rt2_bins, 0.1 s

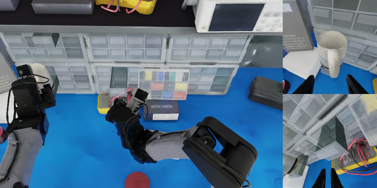R 356 75 156, 93 28 -23, 6 -74 -67, 11. L 359 342 212, 85 33 -41, 37 -93 1, 56. Camera -141 -2 820, 63 0 -78, 1 -100 1

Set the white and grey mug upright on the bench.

0 130 129 128 128 129 128 226 134 131 124 127 131 129 98
